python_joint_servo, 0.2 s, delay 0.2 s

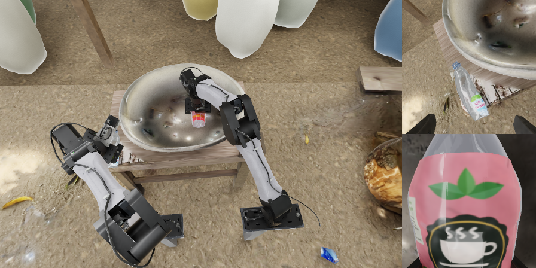R joints 27 144 124 -55 7 28, 491 17 558, 26 -1 -97, -4 -100 -1, 65. L joints 40 65 48 -37 29 64, 271 342 718, 70 -2 -71, -40 -84 -37, 78. Camera -135 32 1394, 52 -2 -86, -8 -100 -2
right.servo_j([0.473, 2.519, 2.156, -0.967, 0.128, 0.489])
right.gripper.move(0.065)
left.servo_j([0.706, 1.133, 0.841, -0.639, 0.499, 1.122])
left.gripper.move(0.078)

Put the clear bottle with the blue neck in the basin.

right.servo_j([0.481, 2.542, 2.125, -0.930, 0.130, 0.497])
right.gripper.move(0.062)
left.servo_j([0.823, 1.325, 0.787, -0.438, 0.564, 0.839])
left.gripper.move(0.079)
